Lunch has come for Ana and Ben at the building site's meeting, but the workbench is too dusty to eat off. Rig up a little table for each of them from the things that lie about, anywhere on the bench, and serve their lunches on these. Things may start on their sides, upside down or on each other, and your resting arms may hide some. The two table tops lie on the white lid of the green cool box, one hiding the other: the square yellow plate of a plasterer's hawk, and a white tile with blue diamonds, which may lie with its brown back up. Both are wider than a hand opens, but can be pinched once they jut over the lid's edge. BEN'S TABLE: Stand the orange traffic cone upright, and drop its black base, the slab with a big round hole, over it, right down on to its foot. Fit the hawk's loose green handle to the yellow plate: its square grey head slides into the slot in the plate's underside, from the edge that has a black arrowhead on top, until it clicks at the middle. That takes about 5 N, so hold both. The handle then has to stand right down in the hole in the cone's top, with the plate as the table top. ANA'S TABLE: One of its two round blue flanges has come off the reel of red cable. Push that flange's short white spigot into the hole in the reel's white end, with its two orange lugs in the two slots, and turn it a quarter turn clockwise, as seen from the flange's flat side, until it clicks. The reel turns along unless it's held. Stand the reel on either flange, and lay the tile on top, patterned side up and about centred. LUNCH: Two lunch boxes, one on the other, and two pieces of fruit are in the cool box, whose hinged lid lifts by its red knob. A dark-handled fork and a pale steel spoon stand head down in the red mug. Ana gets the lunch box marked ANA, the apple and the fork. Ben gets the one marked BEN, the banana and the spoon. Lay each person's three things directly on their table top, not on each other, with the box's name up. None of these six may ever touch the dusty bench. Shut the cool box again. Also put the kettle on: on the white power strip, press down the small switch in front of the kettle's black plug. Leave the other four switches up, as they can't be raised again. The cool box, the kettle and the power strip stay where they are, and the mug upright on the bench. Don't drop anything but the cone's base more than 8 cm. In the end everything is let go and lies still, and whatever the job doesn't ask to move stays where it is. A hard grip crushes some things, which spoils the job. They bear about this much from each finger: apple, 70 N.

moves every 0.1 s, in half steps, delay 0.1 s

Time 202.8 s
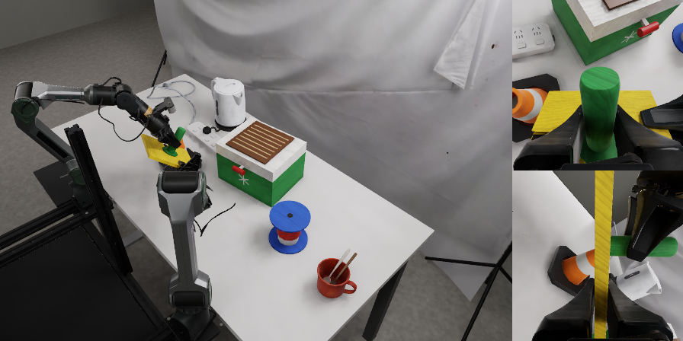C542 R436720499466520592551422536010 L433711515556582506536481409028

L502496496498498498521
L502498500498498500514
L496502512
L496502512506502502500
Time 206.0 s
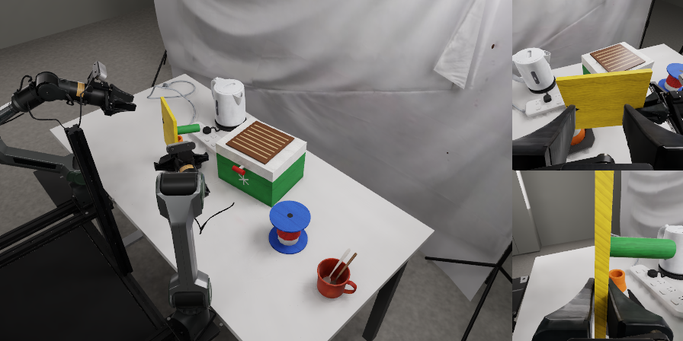C542 R432706505461509591591517537010 L406672515585544529534497406048

R493486526487498546490
R491484526487498546490
R491484528487498546490
R489486526487498544490
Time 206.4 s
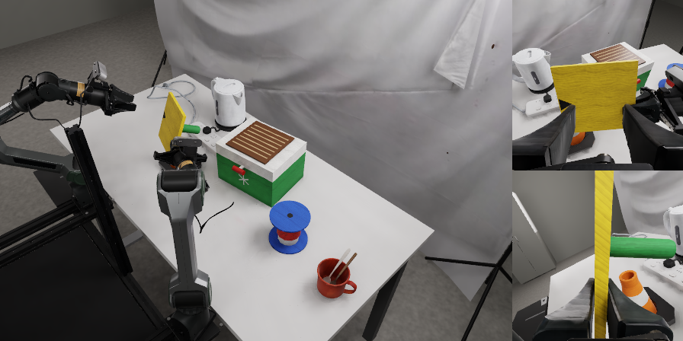C542 R431704510459506591583545534010 L406672515585544529533497406048

R487488528487496544490
R487488528487496544490
R489488530487496544490
R487490530487496544490
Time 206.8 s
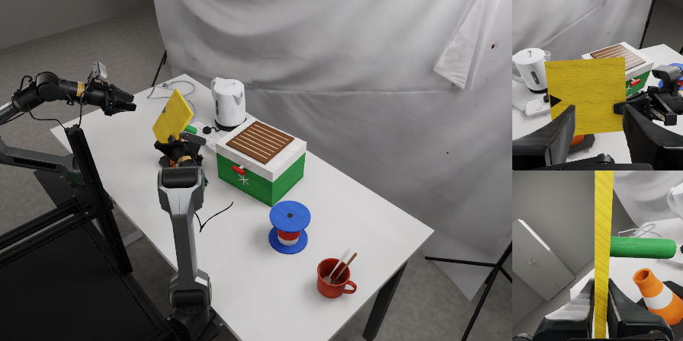C542 R429703515458503590567568529010 L406672515585544529533497406048

R487490530487496544490
R485492532487494544490
R485492532487494544490
R487490530487496542490
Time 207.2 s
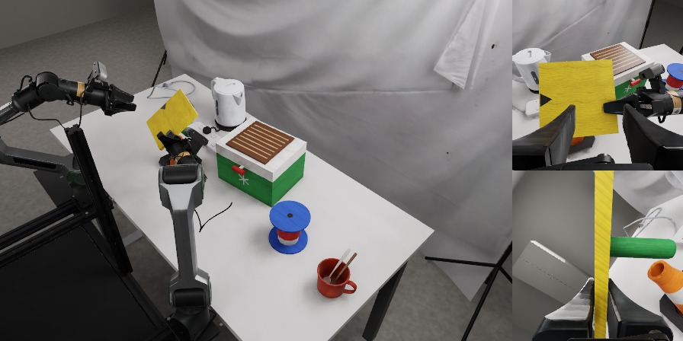C542 R427702520456501590546586522010 L406672515585544529533497406048

R489490520491496528490
R490490516493496522490
R494492516495498520490
R494494516495498520490
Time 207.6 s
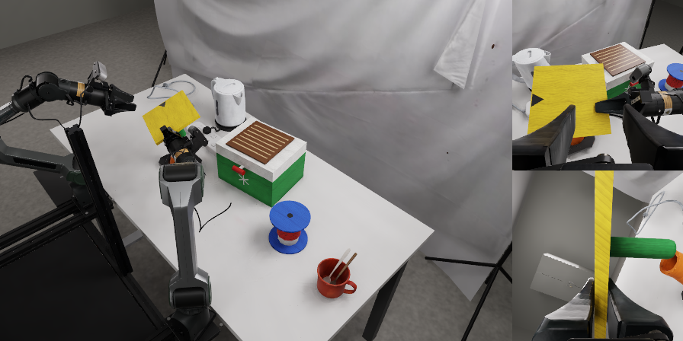C542 R425702524455498589530594517010 L406672515585544529533497406048

R494494514496498516490
R494492514495498518490
R494490516495498520490
R494490514498498516490
